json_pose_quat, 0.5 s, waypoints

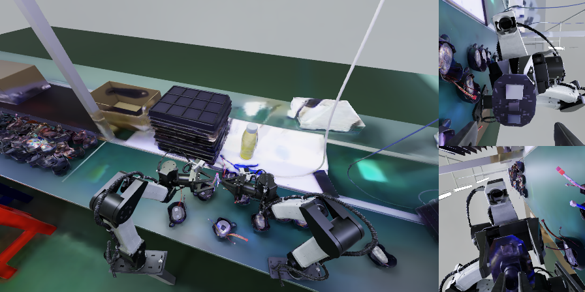R 281 -22 168, 32 94 -7, -19 -1 -98, 11. L 275 36 169, -3 -100 -1, -4 -1 100, 65. Camera -118 -3 831, 68 1 -73, 4 -100 2
{"right": {"position": [0.281, -0.022, 0.168], "rotation": [0.679, -0.709, 0.184, -0.050], "gripper": 0.011}, "left": {"position": [0.275, 0.036, 0.169], "rotation": [0.705, 0.709, -0.026, 0.002], "gripper": 0.065}}

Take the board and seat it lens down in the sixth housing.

{"right": {"position": [0.281, -0.021, 0.168], "rotation": [0.677, -0.710, 0.186, -0.055], "gripper": 0.001}, "left": {"position": [0.285, 0.019, 0.169], "rotation": [0.704, 0.710, -0.016, 0.014], "gripper": 0.066}}
